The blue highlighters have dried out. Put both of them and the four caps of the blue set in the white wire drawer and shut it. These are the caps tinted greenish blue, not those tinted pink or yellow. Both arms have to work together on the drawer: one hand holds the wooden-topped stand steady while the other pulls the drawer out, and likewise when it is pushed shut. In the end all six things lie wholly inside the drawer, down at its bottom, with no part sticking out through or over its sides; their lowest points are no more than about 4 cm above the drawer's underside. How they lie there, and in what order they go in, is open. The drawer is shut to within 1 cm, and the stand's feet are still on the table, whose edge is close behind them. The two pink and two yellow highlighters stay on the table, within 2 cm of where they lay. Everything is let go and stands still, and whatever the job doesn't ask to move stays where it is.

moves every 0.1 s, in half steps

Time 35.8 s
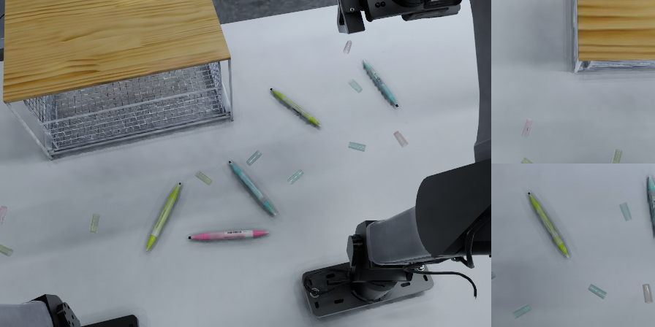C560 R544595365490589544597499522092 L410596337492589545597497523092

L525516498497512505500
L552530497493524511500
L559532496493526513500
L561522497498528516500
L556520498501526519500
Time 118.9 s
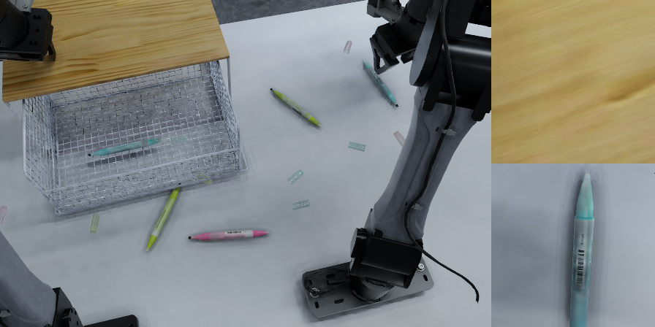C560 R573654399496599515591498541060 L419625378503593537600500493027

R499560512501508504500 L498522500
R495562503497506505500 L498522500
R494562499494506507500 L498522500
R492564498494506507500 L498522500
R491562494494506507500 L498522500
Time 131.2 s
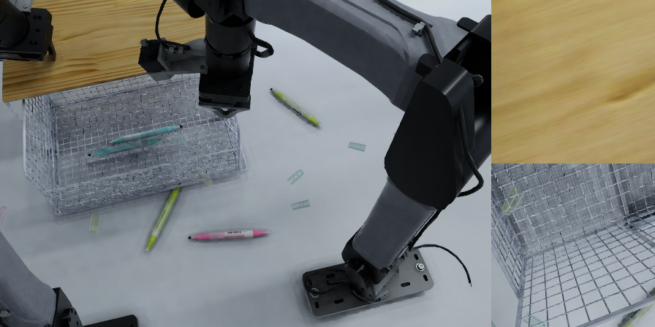C560 R494623354492598518509483598060 L419625378503593537600500493027

R579496466485516500500 L498522500
R595504468484520500500 L498522500
R574494469487514503500 L498522500
R569498472489510503500 L498522500
R569506474489506503500 L498522500
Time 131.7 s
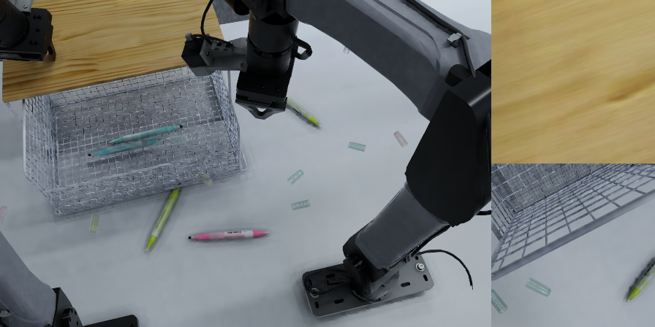C560 R509625355496599514521487597060 L419625378503593537600500493027

R584516478487510503500 L498522500
R559506478490506506500 L498522500
R552510482492500506500 L498522500
R551516488494496507500 L498522500
R562528493492496506500 L498522500
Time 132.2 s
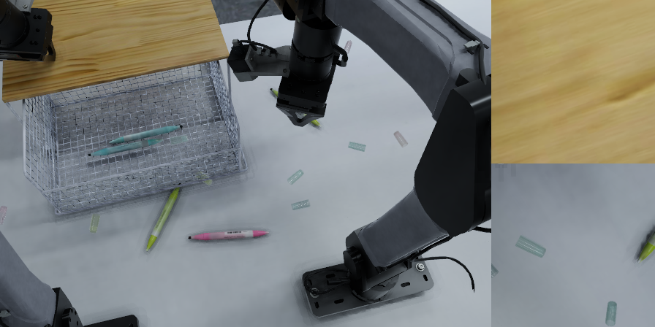C560 R525631356501600508528492596060 L419625378503593537600500493027

R545516495496494507500 L498522500
R537518499498492510500 L498522500
R539522502498492510500 L498522500
R552534505496494507500 L498522500
R535526501496494507500 L498522500
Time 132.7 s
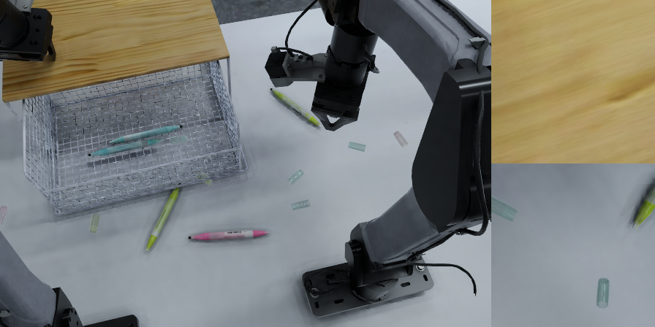C560 R538638358502600505530495595060 L419625378503593537600500493027

R532530504496492507500 L498522500
R537538507492492506500 L498522500
R553548509491496504500 L498522500
R536536505492494506500 L498522500
R530540505495494505500 L498522500
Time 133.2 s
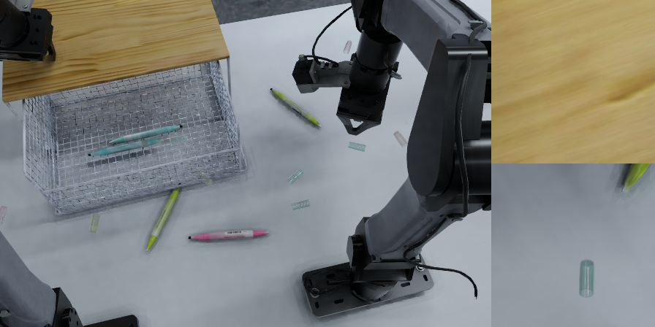C560 R549646361502600502530498595060 L419625378503593537600500493027

R531546506495494505500 L498522500
R536556505493496504500 L498522500
R525564500495496505500 L498522500
R508560500499494504500 L498522500
R499554498501494504500 L498522500
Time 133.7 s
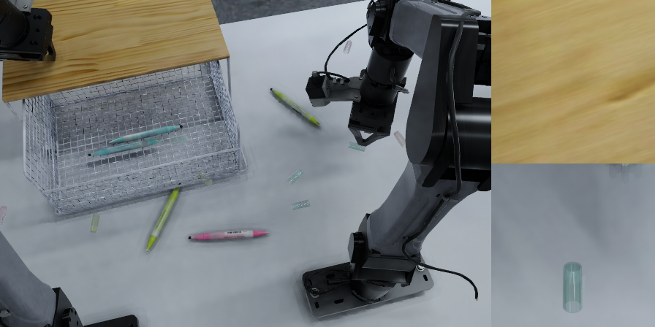C560 R555658363502600498529501596060 L419625378503593537600500493027

R496538499 L498522500
R496530499 L498522500
R495526497 L498522500
R493528494 L498522500
R492524490 L498522500
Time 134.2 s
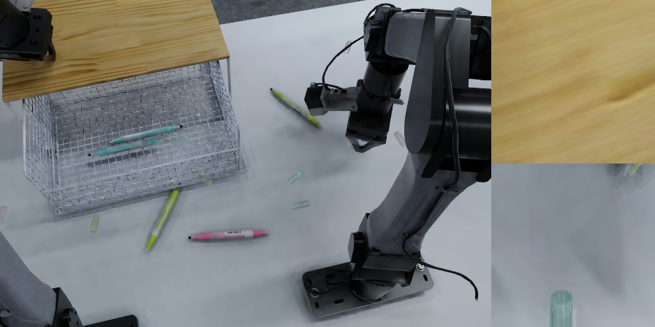C560 R555664364502600500528499596060 L419625378503593537600500493027

R492520490 L498522500
R492518490 L498522500
R493518488 L498522500
R493520488495500505500 L498522500
R493514486495500505500 L498522500
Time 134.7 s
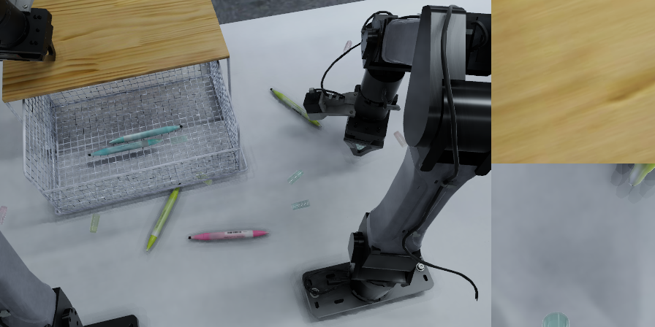C560 R556668364502600501528499596060 L419625378503593537600500493027

R493508486495500505500 L498522500
R491502485495500505500 L498522500
R492502483495500505500 L498522500
R492502483495500505500 L498522500
R492502483495500505500 L498522500
R491500485495500505500 L498522500
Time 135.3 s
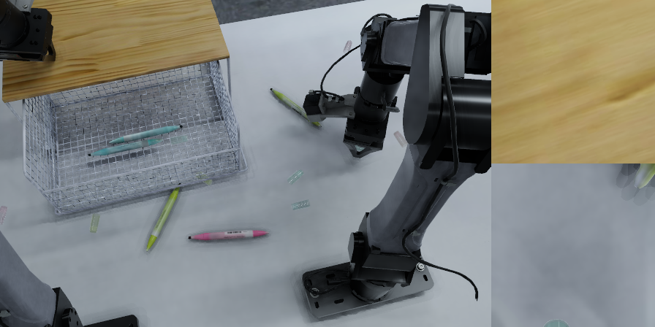C560 R556669364502600501528499596060 L419625378503593537600500493027

R493498488 L498522500
R493498488 L498522500
R492498490 L498522500
R494498490 L498522500
R496498493 L498522500
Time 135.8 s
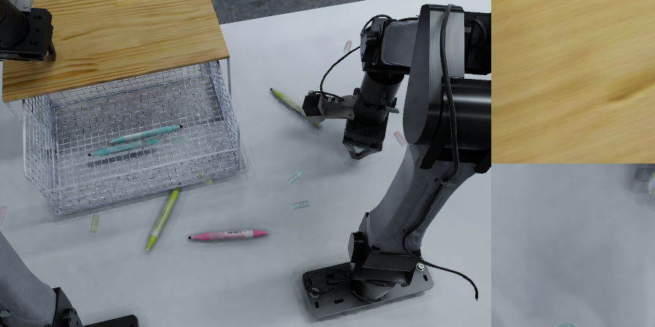C560 R555669363501600499528501596060 L419625378503593537600500493027

R499498496 L498522500
L498522500
L498522500
L498522500
L498522500
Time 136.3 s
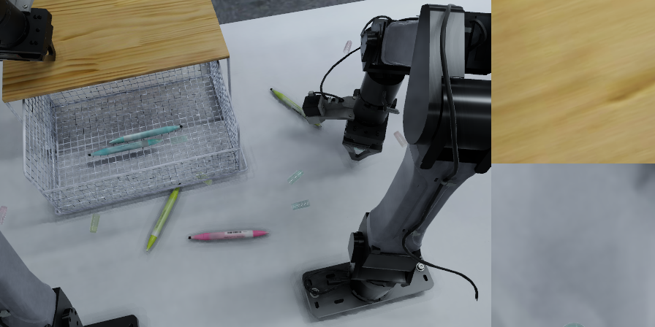C560 R555669362500600498528502596060 L419625378503593537600500493027

R500498502502498499460 L498522500
R500498502502498499460 L498522500
R500498502502500499460 L498522500
R501496504502500499479 L498522500
R501496504502500499487 L498522500
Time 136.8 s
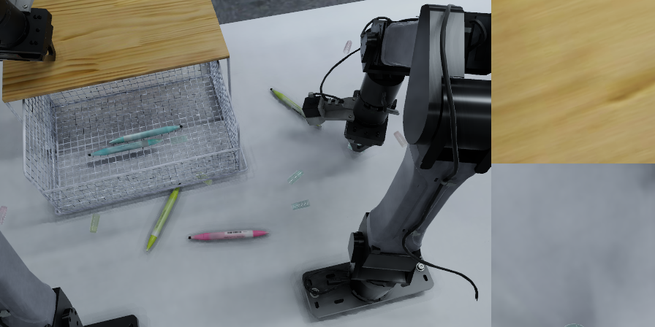C560 R555669362500600498528502596014 L419625378503593537600500493027

R501496504502500499487 L498522500
R501496504502500499487 L498522500
R501496504 L498522500
R501498504 L498522500
L498522500
L498522500
L498522500
L498522500
L498522500
L498522500
R481468487508492500490 L498522500
R462438470514484502490 L498522500
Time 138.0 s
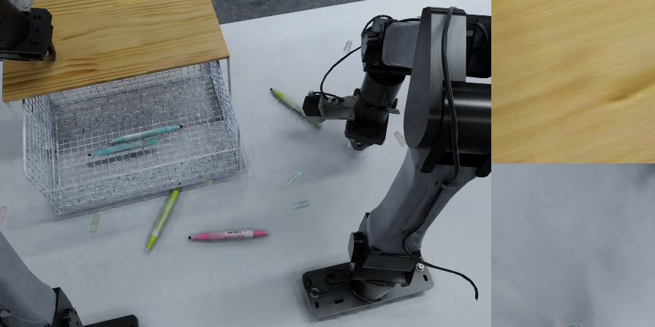C560 R554667362500600501527499596014 L419625378503593537600500493027

R441406450520476503490 L498522500
R427394432516472504490 L498522500
R419400420509472504490 L498522500
R419408411505474505490 L498522500
R410416415503476505490 L498522500
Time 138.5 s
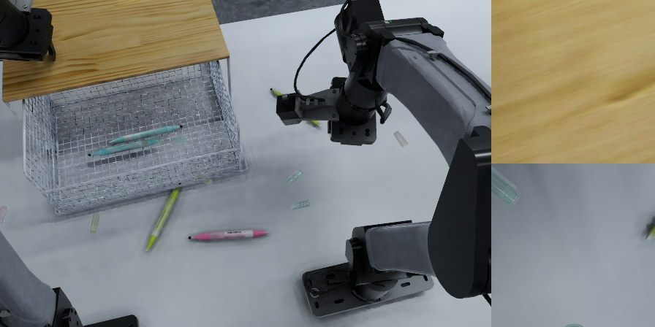C560 R539645352497598520506480598014 L419625378503593537600500493027

R402414423507480506490 L498522500
R405432443501490502490 L498522500
R418452456 L498522500
R432468468491516496490 L498522500
R453480482493518496490 L498522500
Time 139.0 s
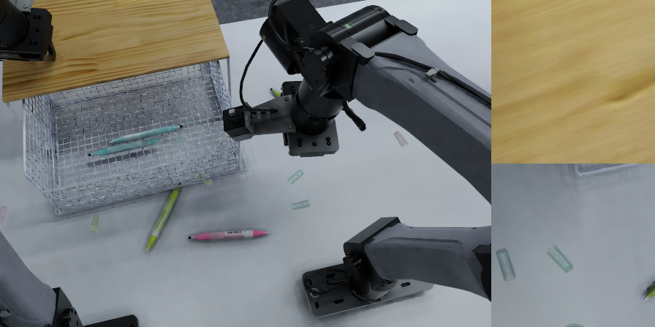C560 R519633341491597521493479597014 L419625378503593537600500493027

R449486489493520496490 L498522500
R438490490495518495490 L498522500
R420492490495514495490 L498522500
R435494496497514497490 L498522500
R436496500497516497490 L498522500
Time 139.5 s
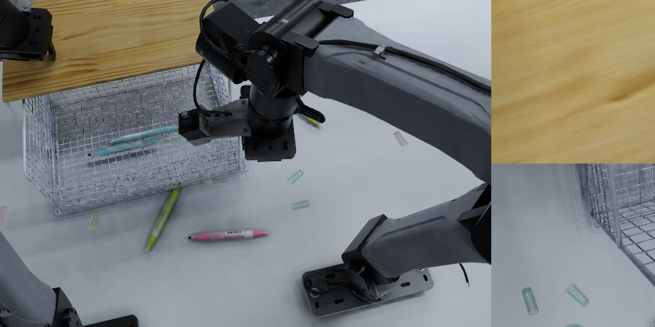C560 R506632337493598516495483598014 L419625378503593537600500493027

R432498501497516497490 L498522500
R413500501497512497490 L498522500
R432502501499512498490 L498522500
R431506513503506497490 L498522500
R426508522505502497490 L498522500
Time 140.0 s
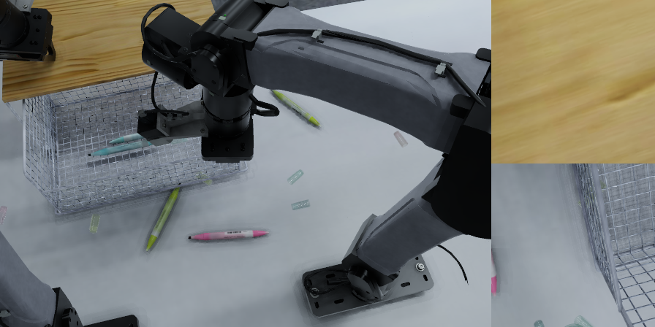C560 R492632336494599514497486599014 L419625378503593537600500493027

R410512531507496496490 L498522500
R425512528509496498490 L498522500
R427516537513492499490 L498522500
R424516549516488500490 L498522500
R409520559519482499490 L498522500
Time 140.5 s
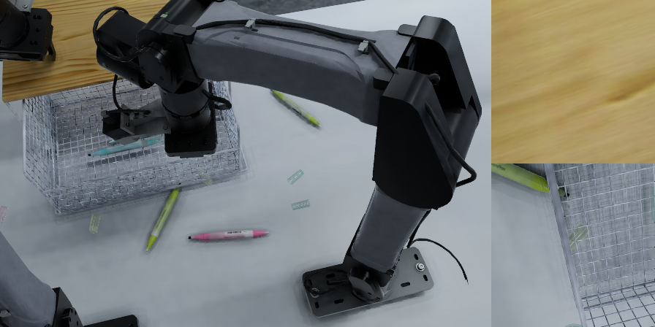C560 R480634341497599516492484598014 L419625378503593537600500493027

R421520552517482498490 L498522500
R425528553517478498490 L498522500
R425532557517474498490 L498522500
R423536561517474498490 L498522500
R432554563513480499490 L498522500
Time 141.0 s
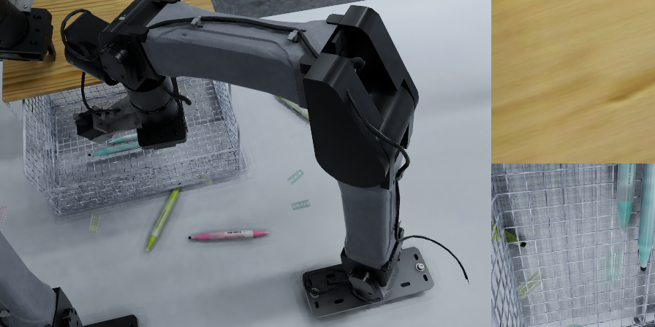C560 R469640349497598521479479596014 L419625378503593537600500493027

R447564561508488500490 L498522500
R462552550508492502490 L498522500
R467552547505496503490 L498522500
R474550547505498503490 L498522500
R477556542 L498522500
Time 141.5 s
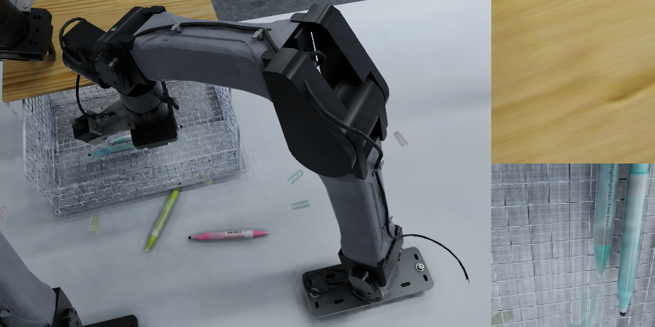C560 R464648354495597522475478594014 L419625378503593537600500493027

R480558536500498500490 L498522500
R485546527 L498522500
R488544524 L498522500
R488542522 L498522500
R487546519498500500490 L498522500
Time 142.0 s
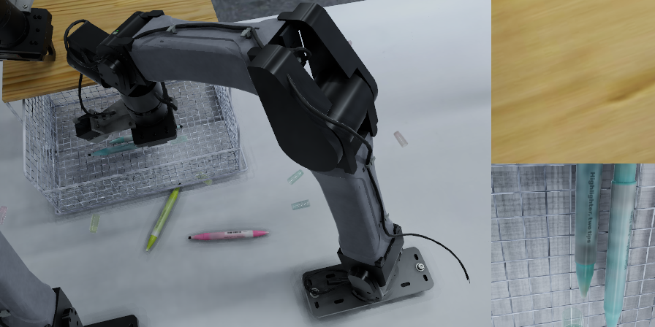C560 R463652358495597523475477594014 L419625378503593537600500493027

R489550518497500497490 L498522500
R492548516 L498522500
R491544518494500499490 L498522500
R489538518494500499490 L498522500
R488534515494498500514 L498522500
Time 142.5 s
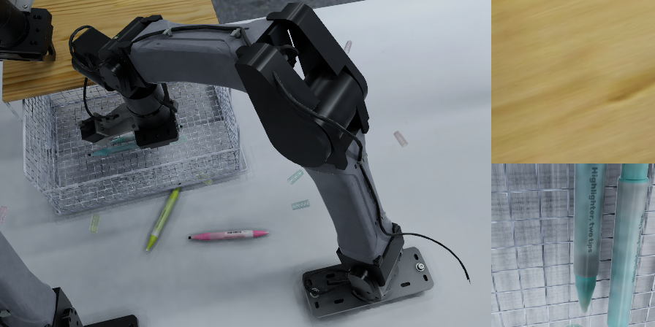C560 R464656359498598521475479595015 L419625378503593537600500493027

R484528513496498501514 L498522500
R483520510497498503512 L498522500
R482518512 L498522500
R482518512 L498522500
R483518510 L498522500
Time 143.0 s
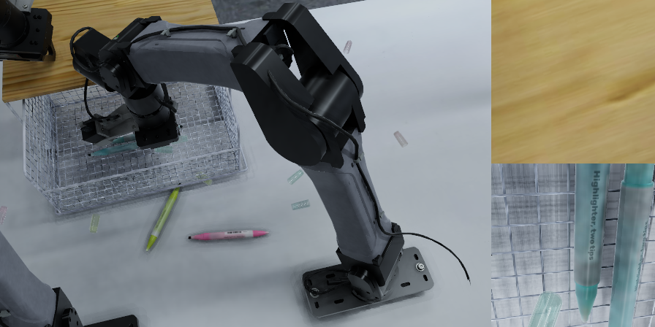C560 R463657359498598520474480595027 L419625378503593537600500493027

R485516509 L498522500
R490510506 L498522500
R495504505 L498522500
R497500503 L498522500
R500500502 L498522500
